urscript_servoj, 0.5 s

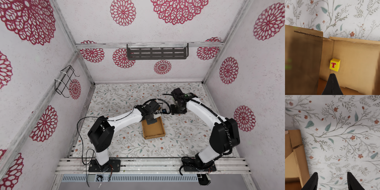R joints 22 93 76 -61 4 18, 321 -188 133, 24 1 -97, 7 -100 1, 48. L joints -49 104 78 -37 -4 29, 294 -21 109, 36 -30 -89, -92 -25 -29, 0. Camera -126 41 891, 63 1 -78, -1 -100 -2
servoj([0.3794, 1.6313, 1.3299, -1.0606, 0.0646, 0.3109]) # right
rq_move(121) # right
servoj([-0.8522, 1.8184, 1.3609, -0.6375, -0.0723, 0.5059]) # left
rq_move(255) # left

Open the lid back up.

rq_move(118) # right
servoj([-0.8306, 1.8364, 1.3634, -0.6312, -0.0573, 0.5328]) # left
